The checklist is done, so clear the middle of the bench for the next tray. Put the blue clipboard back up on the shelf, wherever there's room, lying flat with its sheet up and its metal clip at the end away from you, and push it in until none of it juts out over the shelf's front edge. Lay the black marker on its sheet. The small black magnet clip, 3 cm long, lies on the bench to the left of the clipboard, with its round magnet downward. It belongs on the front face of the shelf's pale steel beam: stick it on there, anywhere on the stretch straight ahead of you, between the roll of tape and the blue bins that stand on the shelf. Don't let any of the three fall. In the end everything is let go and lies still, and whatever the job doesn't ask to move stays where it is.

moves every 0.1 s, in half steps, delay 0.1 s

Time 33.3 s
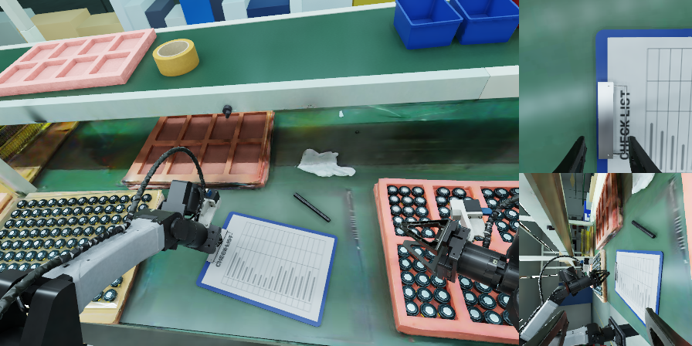C548 R551632319425521563525597497073 L447666342512592536594500467041

R507408469518496522500 L495514494
R505412471522496518500 L495514492
R503414475524496514500 L495516490494500501500
R500418478527494509500 L495516488492500501500
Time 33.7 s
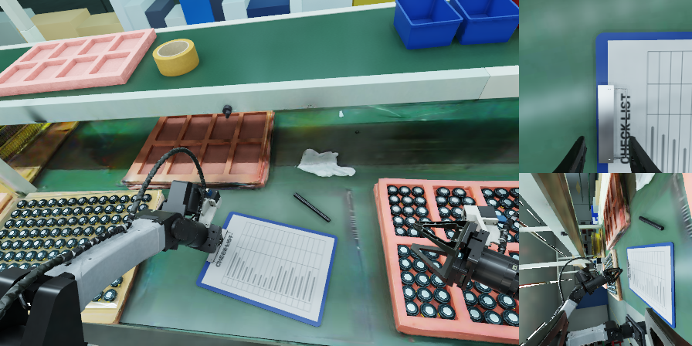C548 R554628315425516565512599490073 L447666342513592537594501466041

R500416480529494505505 L495516488492500501500
R500418480531496505505 L495516488492500501500
R502418478530496503500 L495516488492500501500
R500424480530496503500 L495516488492500501500
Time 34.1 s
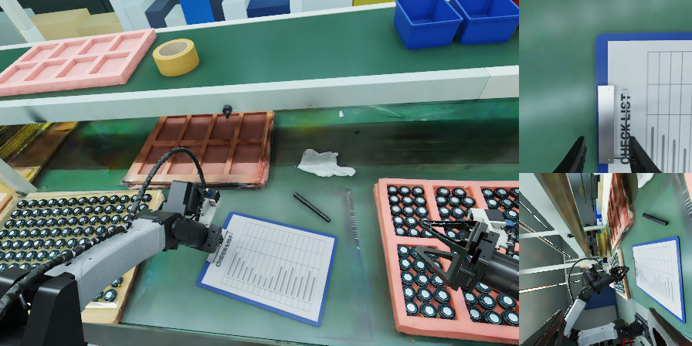C548 R555626313426513566506599487077 L447666342513592537594501466041

R496426484532494499500 L495516488492500501500
R493432487532494497500 L495516488492500501500
R493432489534494494500 L495514488494500501500
R493432489535494492500 L497510488
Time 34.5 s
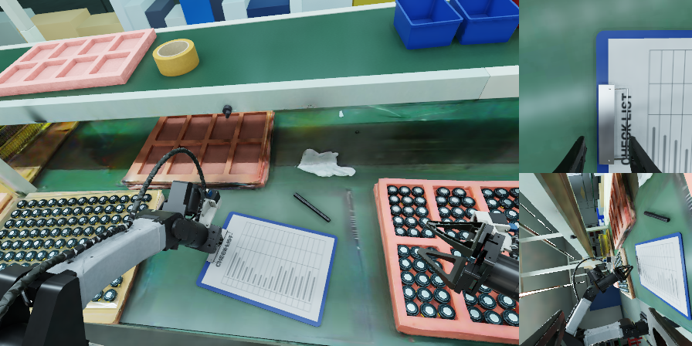C548 R556625313426512566502599485077 L447667342513592536594500467041

R495432488535494492500 L499506492
R493432489535494492500 L499502494
R493432489535494492500 L500502496
R493432489535494492500 L500502496
R493434489535494492500
R493434491535494492500 L500500496
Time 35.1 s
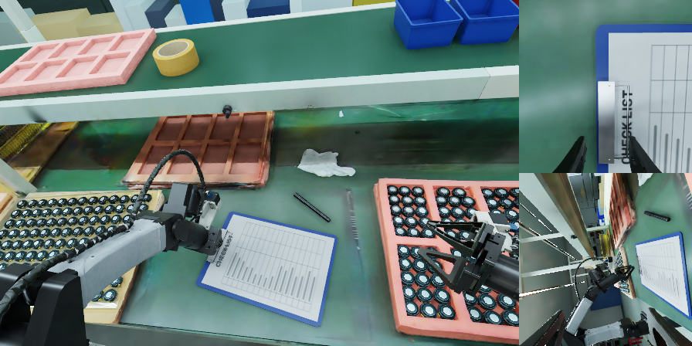C548 R556625312426511566502599485077 L446668341512593535594500467041

R495438492533494492500 L500500496
R495446494529494493500
R497446494529496493500
R498448496529496493500
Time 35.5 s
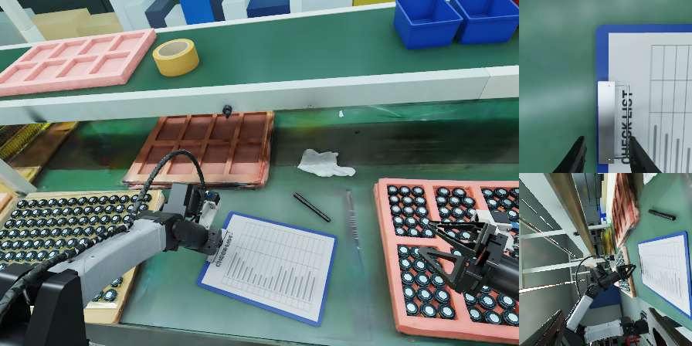C548 R555623312425510565502599488077 L446668341512593535594500467041

R498448496529496493500
R498448496529496493500
R498448496527496493500
R498450496527498493500
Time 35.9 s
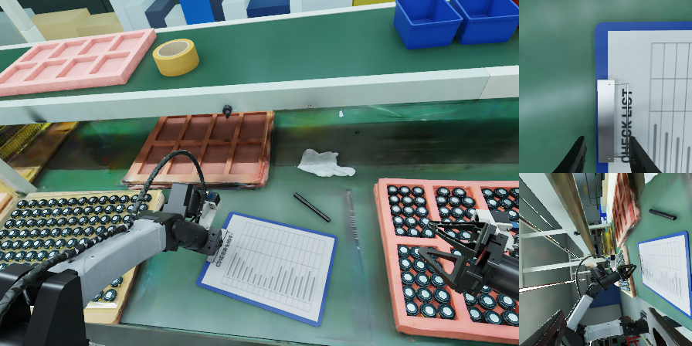C548 R555623312425510565502599488077 L446668341512593534594500467041

R498450496527498493500
R498450496527498493500
R498450496527498493500
R498450496527498493500
R498452498525498493500
R498462500521498494500
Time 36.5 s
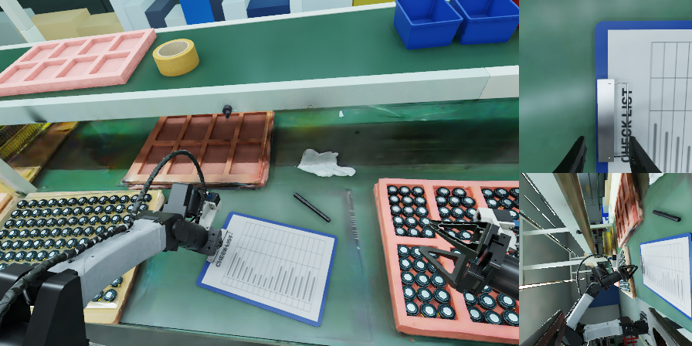C548 R555621311425508565504600493077 L446669341512593534594500466041

R500472502516498496500
R500476502512498497500
R500478502510498497500
R500480502510498497500
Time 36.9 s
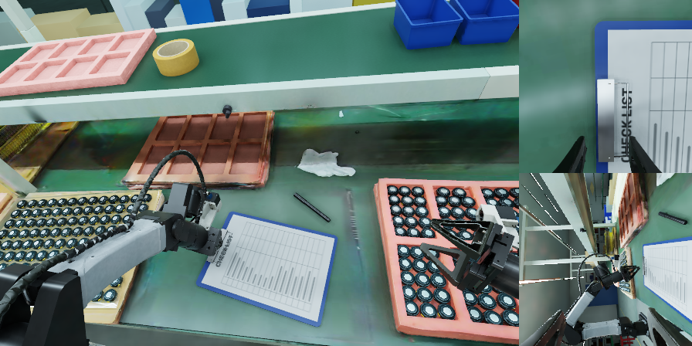C548 R555619311424506565505600496077 L446669341512593534594500466041

R500480502510498497500
R500480502510500497500 L500502502
R500480504510500497500 L500502504
R502480504510500497500 L499506508
R502480504510500497500 L499510512
R500480504510500497500 L500514514
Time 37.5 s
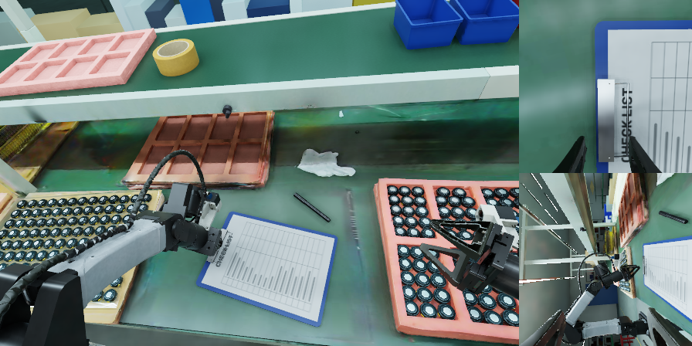C548 R555619311424506565504600496077 L446669341512593534594500467041

R500480504510500497500 L500518518
R502480504510500497500 L500516516
R502480504510500497500 L500516516
R502480504510500497500 L502516516
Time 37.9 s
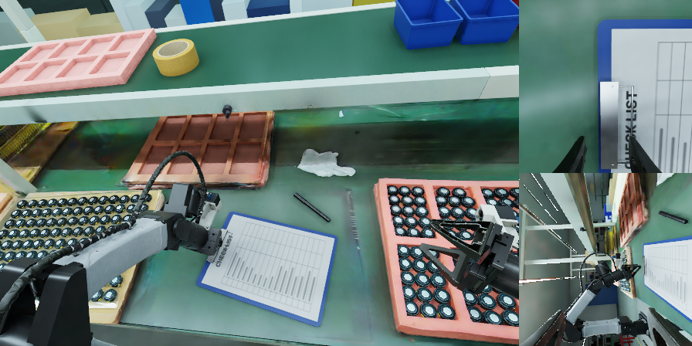C548 R555619311424506565504600497077 L446670342512593534594500467041

R500480504510500497500 L503520514
R500480504510500497500 L503524510
R500482504508500497500 L501520508
R500482504508500497500 L501520506
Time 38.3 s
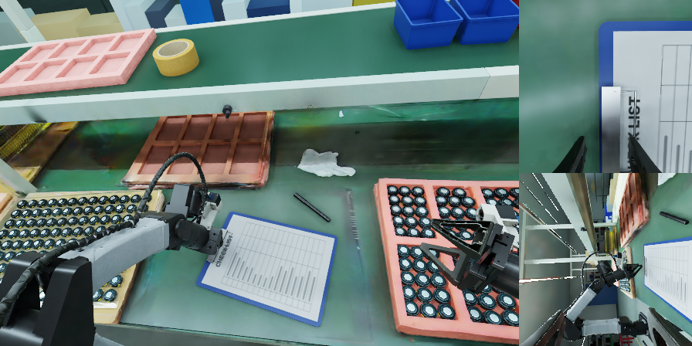C548 R555619311424505565505600497077 L446672343512593534594500467041

R500484504508500497500 L501522508
R500486502506500497500 L503520506
R500486502506500497500 L503522506
R500486502506500497500 L503522506
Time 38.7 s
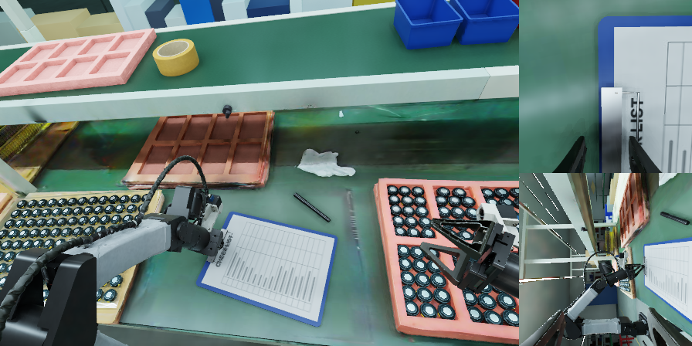C548 R555618311424505565505600498077 L446674343512593534594500467041

R500486502506500497500 L503520506
R500486502506500497500 L502522504
R500488502 L503522506
R500494502 L502522504
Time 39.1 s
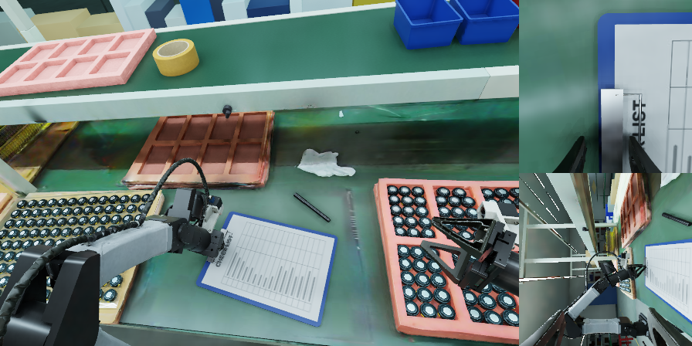C548 R555617311424505565505600499077 L446676343513593535594500467041

L500500500
L500500500500500500500
hold
hold
L500500498500500500460
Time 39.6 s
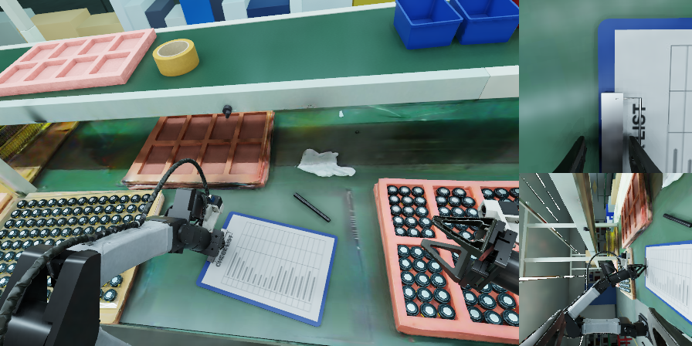C548 R555617311424504565506600500077 L446676344513592536594500466041

L500500500500500500460
L498502500500500502481
L496502500500500502483
L496502500500500502482
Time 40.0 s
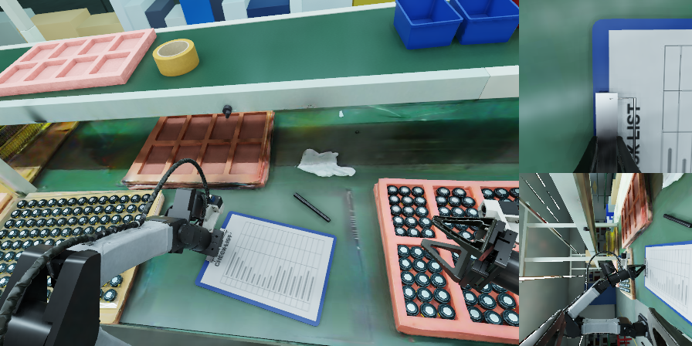C548 R555617311424504565506600500077 L446676344514592536594499466019

L496502500500500502482
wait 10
L500492500
L500486500
L498458498
L498432498
L498394504
L503366510
L522354514503500492490
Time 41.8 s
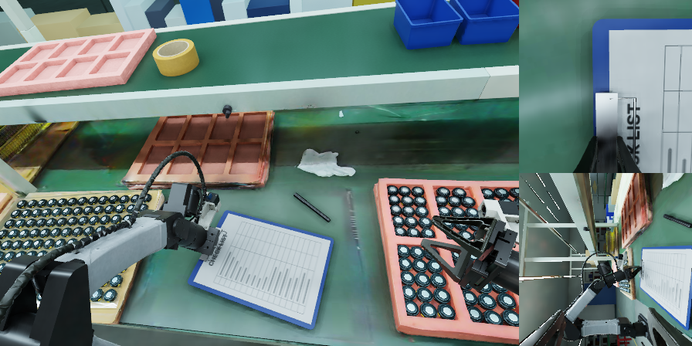C548 R555617311424504565506600500077 L444669343510593534594503465019

L537354508503502490490
L566370499499504490490
L592382492497508490490
L610386492495508490490
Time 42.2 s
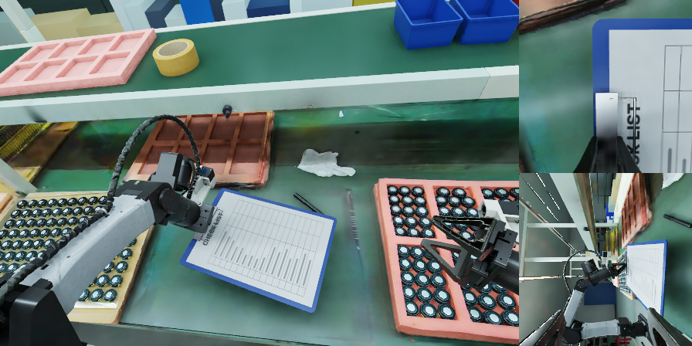C548 R555617311424504565506600500077 L448648347511592537593504463019

L610392496495506490490
L602404499493502491490
L598410495493500493490
L578428494493498493490
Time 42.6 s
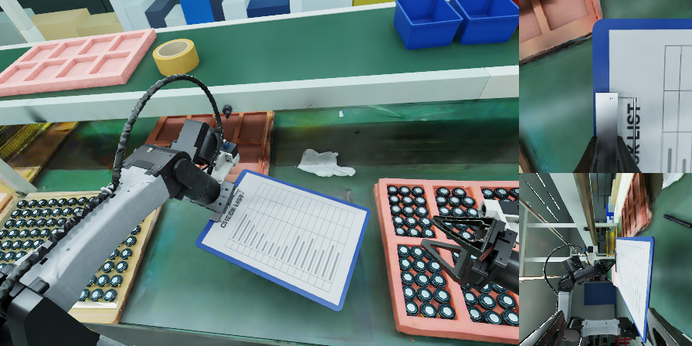C548 R555617311424504565506600500077 L464632348514592536589504455019

L559442492495496492490
L533466488495494492490
L521478492495494492490
L518482496499494490490
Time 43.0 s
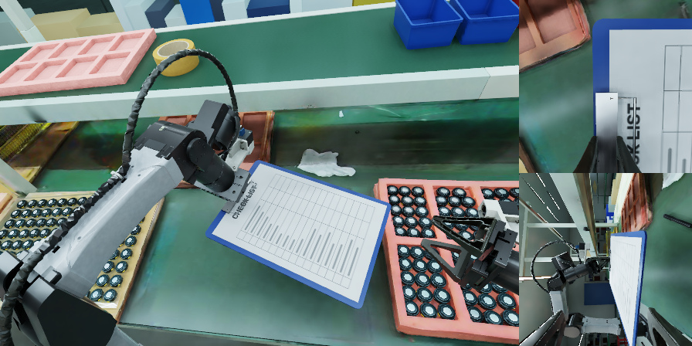C548 R555617311424504565506600500077 L471626347514593534588504453019

L522480502501494488490
L525476503503494488490
L525476503503496488490
L525476503505496487490
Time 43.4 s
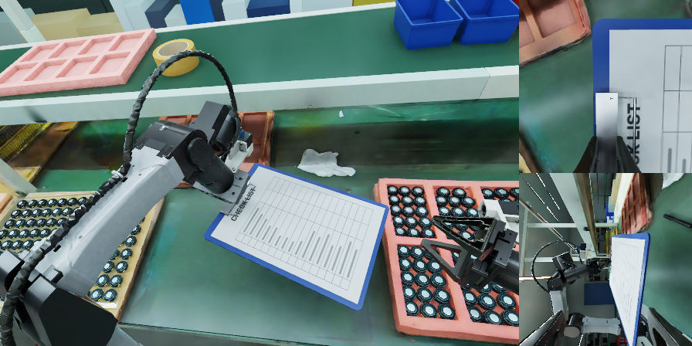C548 R555617311424504565506600500077 L470626347512594532589504454019

L525476505504496485490
L525476505504496485490
L527476505504496485490
L526476503504496485490
L527476505504496485490
L527476505504496485490
L526476503504496485490
L526476503504496485490
L527476505504496485490
L527476505504496485490
L527476505504496485490
L526476503504496485490
L526476503504496485490
L525476505505498487490
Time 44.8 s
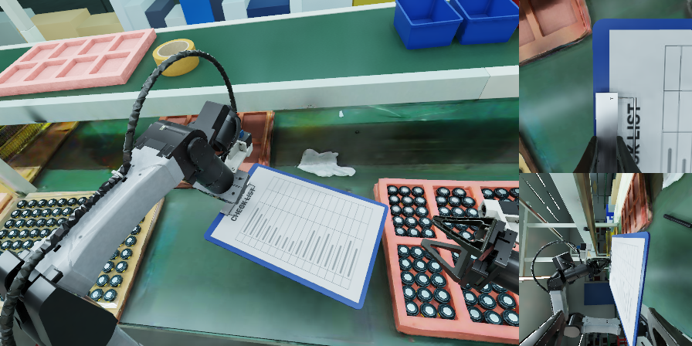C548 R555617311424504565506600500077 L470626346512594532589504455019

L525476505505498487490
L525476505505500487490
L523478504505500487490
L523480504503500488490
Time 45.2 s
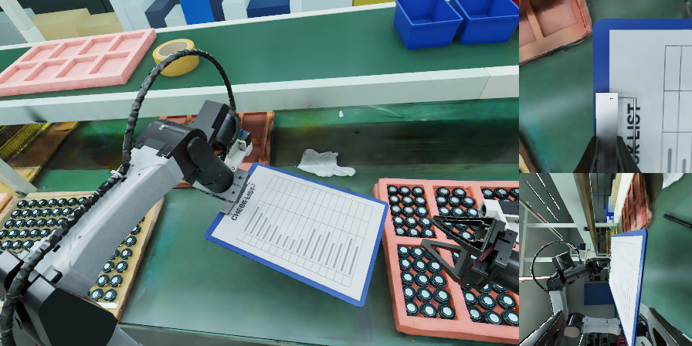C548 R555617311424504565506600500077 L470626347512594533590504456019

L523480504503500488490
R492506497500496502500 L523480504503500488490
R483514494498492504500 L525480503503500488490
R461532488497482506500 L525480503503500488490
R438552483493474509500 L520484502503500490490
R446552482491476509500 L518490500501500492490
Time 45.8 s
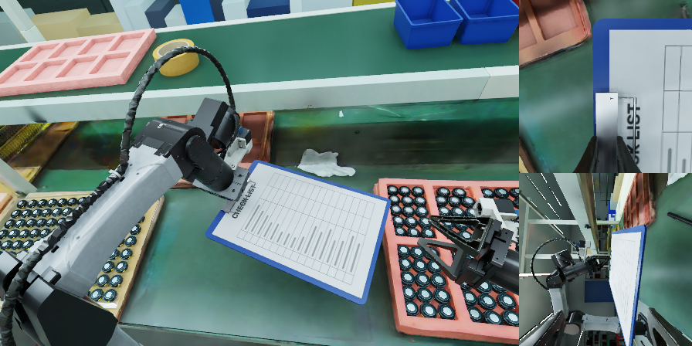C548 R552618311421503562505600502077 L471625347514593534590503456019

R444544486493478509500 L518490500501500492490
R443532490499478508500 L518490500501500492490
R447528492499480506500 L518490500501500492490
R454524499499488506495 L518490500501500492490
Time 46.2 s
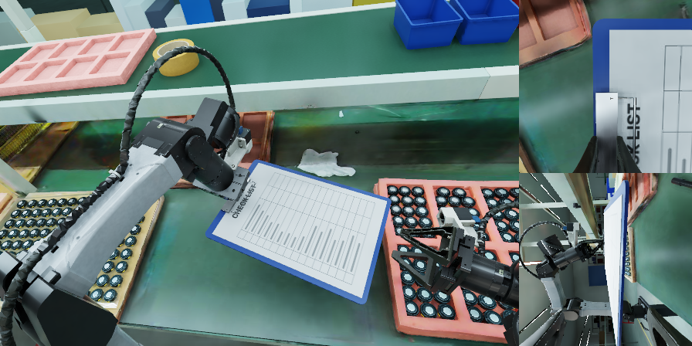C548 R542625310413503550501600497077 L471625347514593534590502456019

R462512506502494504495 L516490500501500494490
R463512508 L510494503
R477510507 L506498503
R481504508500502502493 L502500504
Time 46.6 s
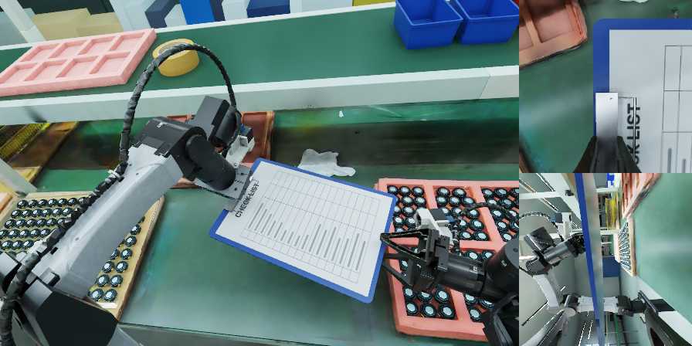C548 R535628311411502545500600497073 L473623347516593534590500456019

R483502510500502502493 L502500504
R481504510 L502500504
R481502510
R483500510
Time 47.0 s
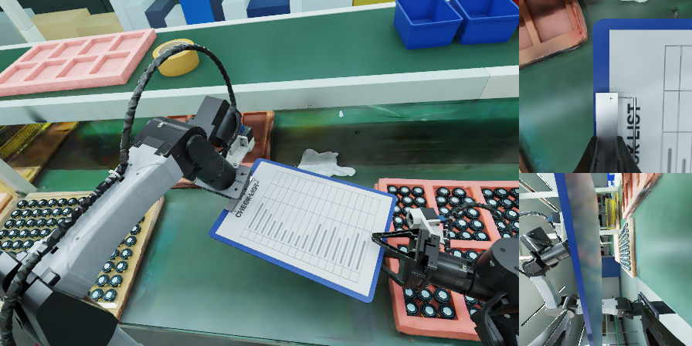C548 R533628312411501545500600498067 L473624347516593534590500456019

R483500508
R483502510
R488502505
R492502505
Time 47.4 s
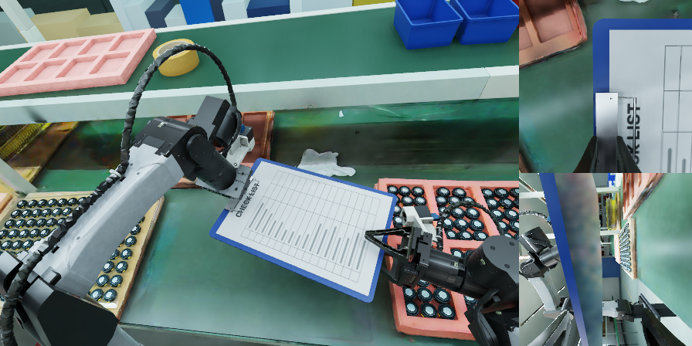C548 R530628314411501545500600498067 L473624347516593534590500456019

hold
hold
R496502498
R496504498
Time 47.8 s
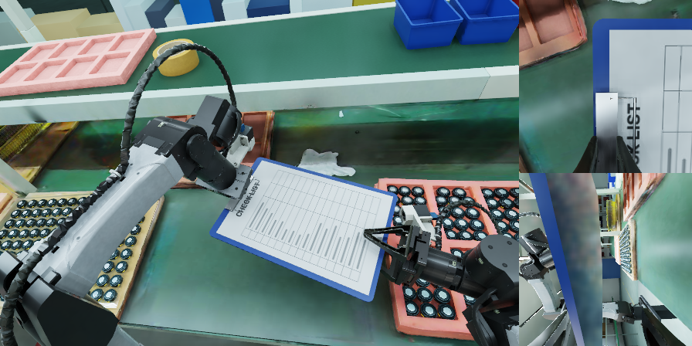C548 R530628314411501546500600498067 L473623347517593534590500456019

R498504498
R498504498
hold
R498502498
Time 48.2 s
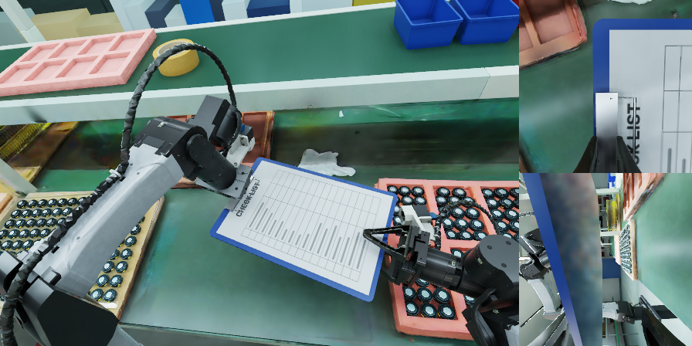C548 R530628314411501546500600498067 L473623347517593534590500456019

R498502498
R498504498
R498504498
R498502498
R498502498
R498502496
R498502496
R498502496
R498502498
R498504496
R500502498
hold
R500502498
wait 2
R500502498
R502500498
R504496500
R512486501
R518478502
R518476502
R516484502
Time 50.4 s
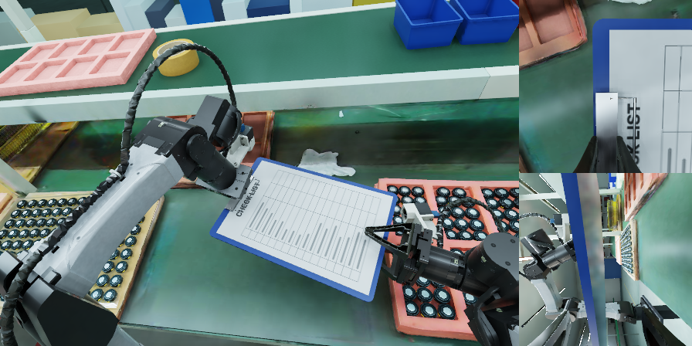C548 R531626315411500546499600499067 L473623347517593534590500456019

R508498499494496501460
R504504498494496501460
R504504498496498500460
R504502500496498498472
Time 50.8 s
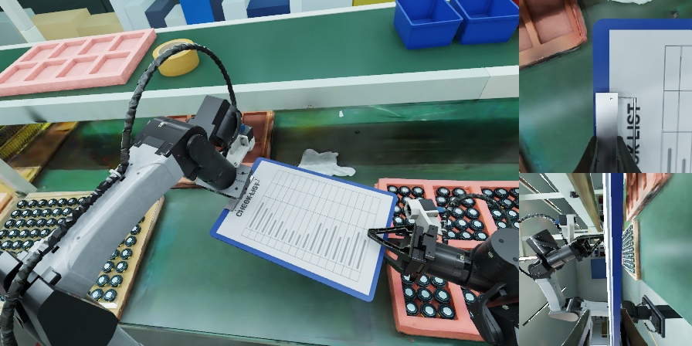C548 R532624315411500545499600499023 L473623347517593534590500456019

R504502500498500498482
L496502500
hold
hold
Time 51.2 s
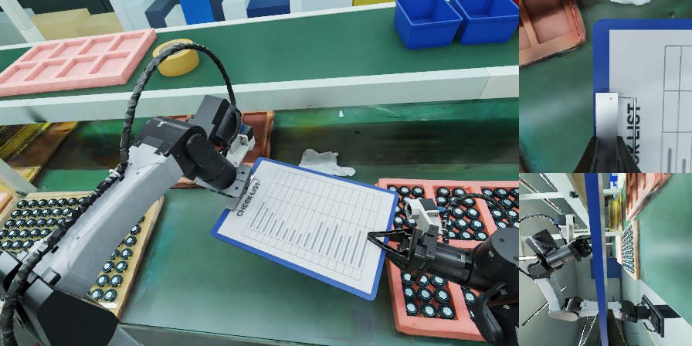C548 R532624315411500545499600499005 L474623347518593534590499456019

hold
hold
hold
L496502500
hold
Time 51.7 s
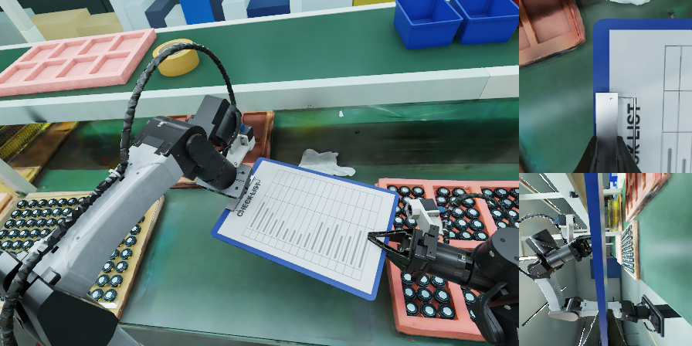C548 R532624315411500545500600499005 L474623347518593533590498456019

hold
R500504500
hold
R500504500
hold
hold
R500504500
R500504500
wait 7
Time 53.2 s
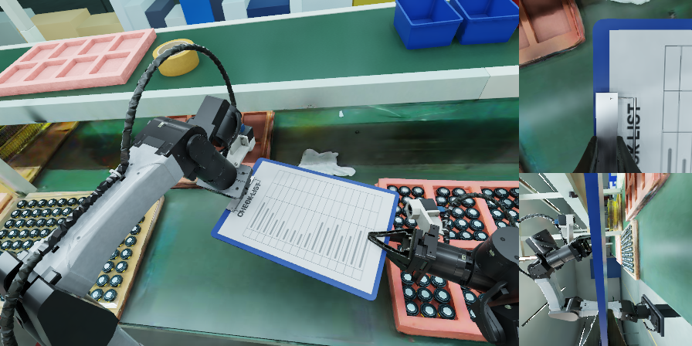C548 R532624315411501545500600498005 L474624347518593533590498456019

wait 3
L498498500502500502515
L498498500502500502515
L498498500500500500514
R500486498508500501496 L499500494495498494500
R500476498514500502496 L503502490493498493500
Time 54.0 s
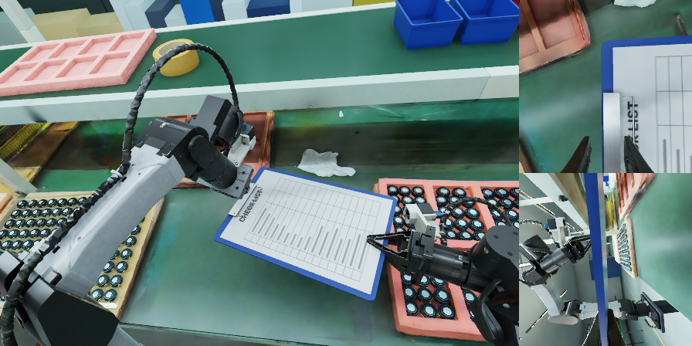C548 R532628315411504545500600490005 L473623349515592537589504455033

R500476498516500502496 L505502487491496491500
R500476498516500500496 L504502485491496491500
R500476498516500500496 L502488486491496491510
R500476498516500500496 L502472486491496491510
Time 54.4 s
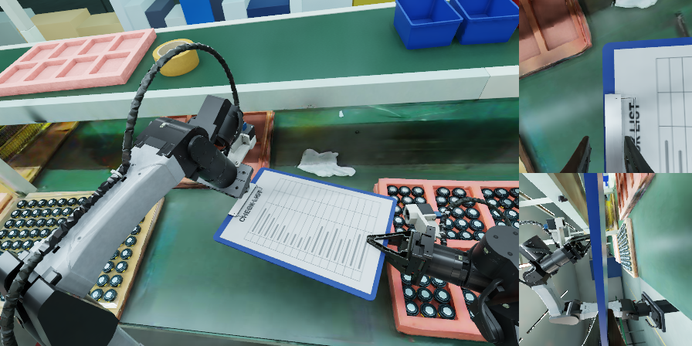C548 R532628315411504545500599490005 L473623349514592538589505454035

R500476498516500500496 L481452488495494487515
R500476498516500500496 L461440492500492484510
R500476498516500500496 L459460488497492486506
R500474498516500500496 L445468490500492484520
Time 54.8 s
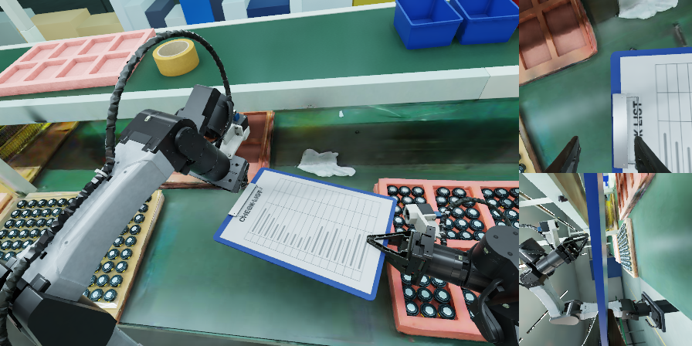C548 R532628315411504545500599490005 L470616350515589542589506456052

R500476498514500500496 L439476493506494481520
R500478498512500501496 L425484496510494479511
R500484498510500501496 L449490497506496479500
R502466498510500501496 L458488506512498477517
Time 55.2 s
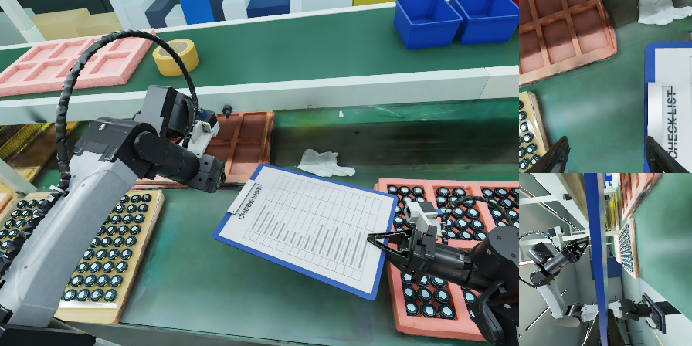C548 R532626315411502545499600493005 L456612351514586549592508461072

R504448496510500501496 L459490512515500474517
R504438496508500501496 L449492512515500472509
R504420498508500501496 L461482512521500472505
R506410501 L485478514527504471505
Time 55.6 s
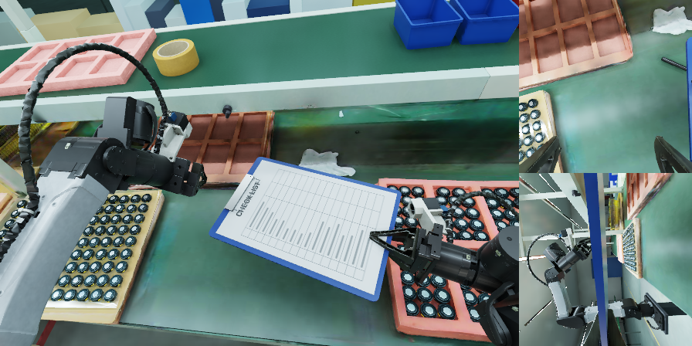C548 R533620313411500545499600498005 L444611352515581557594507466089

R508406499502500502496 L499480512529504471500
R506432501 L507482511521504474500
R506438499 L510478515523504473500
R504436500492500503496 L514478517527504473500
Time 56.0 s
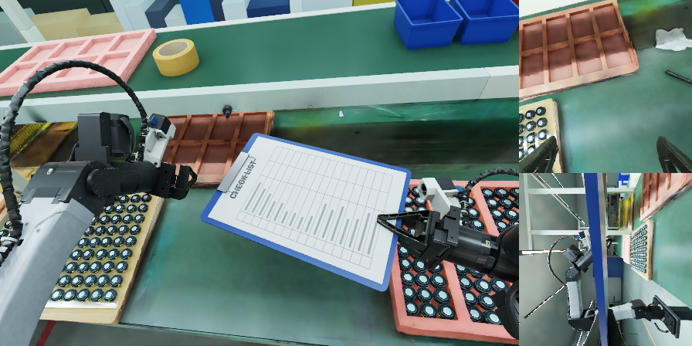C548 R533606313410496544498600505005 L440609353518571568594507467092

R506416499494502505496 L509484513529504471500
R506426497 L513480511523504473500
R508424497 L512472515527504473500
R508424501496504502496 L512472515529504471500
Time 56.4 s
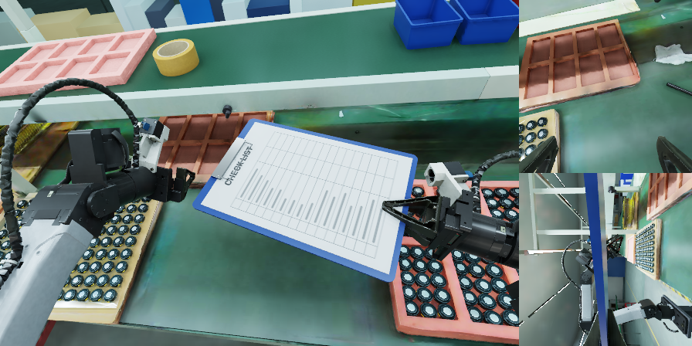C548 R533596312410495544497600505005 L439609354521561577595507469092

R508410503496504504496 L507476513531502469500
R506428503498506504496 L511476511523502471500
R507428507498508504496 L514470515527504473500
R505428513496512504496 L510468515531504471500
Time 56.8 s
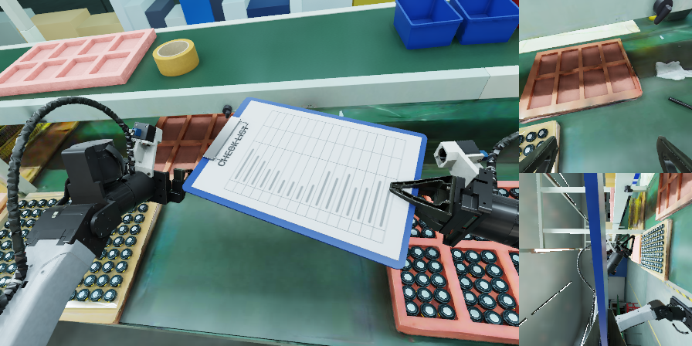C548 R534584312410493544495600507005 L438607356522549584596507471092

R506422519496516504496 L507476511531504471500
R503432542498528504496 L507472509527506473500
R499454563494538505496 L511466511525508475500
R491482587490548505496 L513470509520508478500
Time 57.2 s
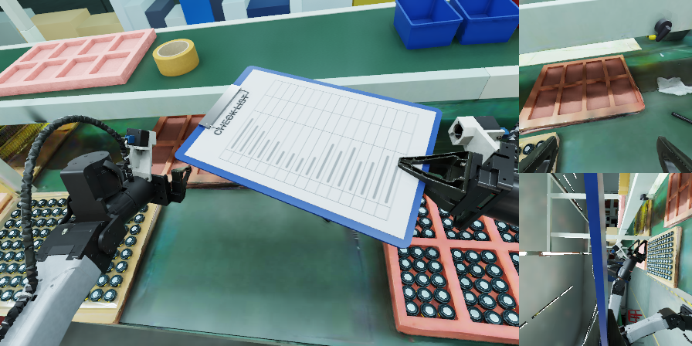C548 R534572314413490549494599509005 L437606357522536591596505474092

R493496603490558505496 L515478504512508481500
R498496613494566505496 L514484500506510483500
R504488612498570504496 L514490498502510484500
R510476610502572504496 L516494496498510484500
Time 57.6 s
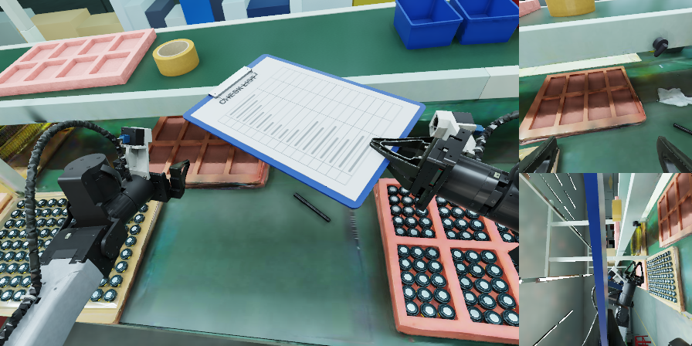C548 R529575327425494566495600503005 L437603358523529593597505475092

R511468605507572505496 L514498497498510484500
R513462601511570505496 L514500497496510484500
R513458599513570507496 L514500497496510484500
R513450597515568506496 L514500497496510484500
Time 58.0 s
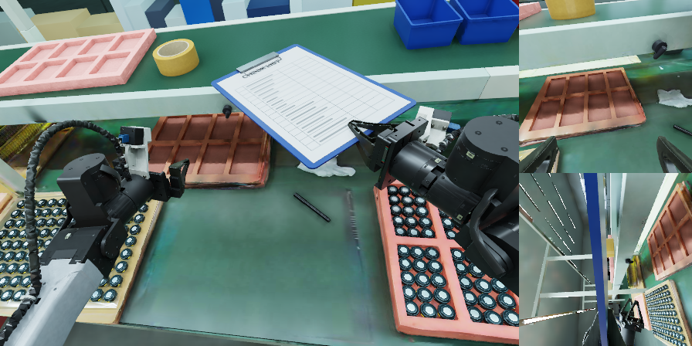C548 R526579343448500585497600499005 L437603358523528593597505475092

R514442593517568508496 L514500497496510484500
R514436589519568510496 L514500497496510484500
R513436585519568512496 L514500497497510488500
R513444581517566510496 L514500497499508490500
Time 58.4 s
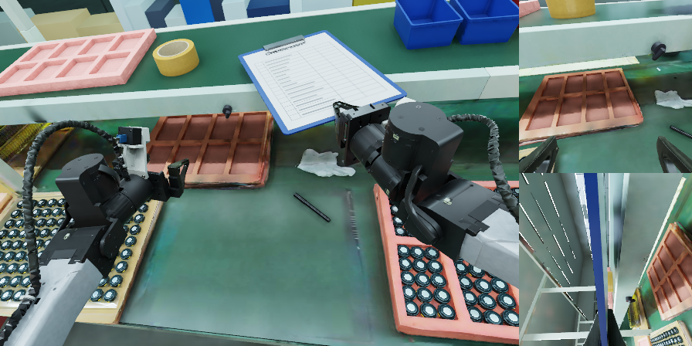C548 R523580359474500597499600500005 L437603358525528593597501474092

R515454579513562511496 L512502499499506494500
R519478568509552507496 L508500499500504496500
R522496556504540504496 L508502499
R520500534502528502496 L506502499
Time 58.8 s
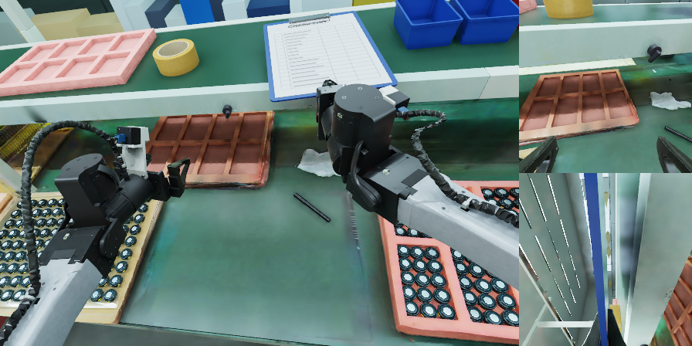C548 R523579372500497600498600503005 L438603358526527593596499473092

R515504525500518502496 L506504499
R512502521500512500496 L508504499
R512504519500510500496 L506502499
R508504515500508500496 L506504499
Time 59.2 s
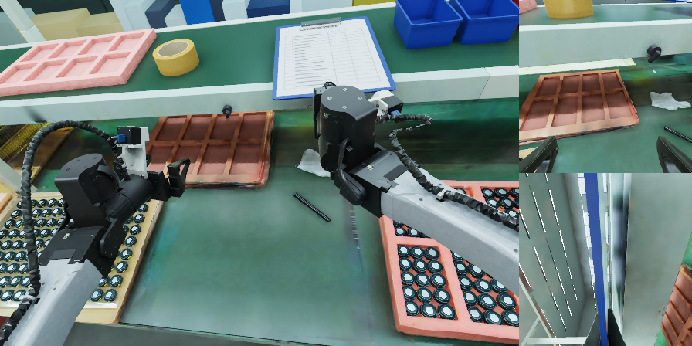C548 R524582376508499600499600501005 L438603358527527593596499473092

R507508513498506500496 L506502499
R507506511 L506504499
R509506509498506500496 L506504499
R509510509 L506502499
